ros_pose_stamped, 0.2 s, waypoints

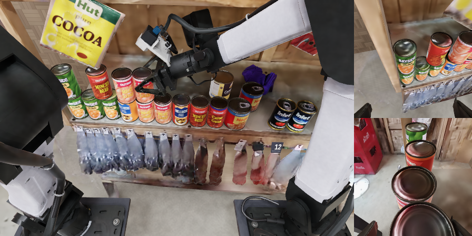R 317 113 157, 4 92 -39, 100 -5 -1, 75. L 203 355 222, 84 -26 -48, -29 -96 1, 85. Camera -129 12 494, 67 1 -74, 2 -100 0
right_pose: {position: {x: 0.3173, y: 0.1130, z: 0.1574}, orientation: {x: -0.606, y: -0.571, z: -0.397, w: 0.386}}
right_gripper: {position: 0.0752}
left_pose: {position: {x: 0.2026, y: 0.3554, z: 0.2219}, orientation: {x: 0.850, y: -0.126, z: 0.505, w: 0.079}}
left_gripper: {position: 0.0854}

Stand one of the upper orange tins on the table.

right_pose: {position: {x: 0.3210, y: 0.1128, z: 0.1565}, orientation: {x: -0.615, y: -0.564, z: -0.400, w: 0.378}}
right_gripper: {position: 0.0749}
left_pose: {position: {x: 0.2025, y: 0.3554, z: 0.2220}, orientation: {x: 0.850, y: -0.127, z: 0.505, w: 0.079}}
left_gripper: {position: 0.0859}
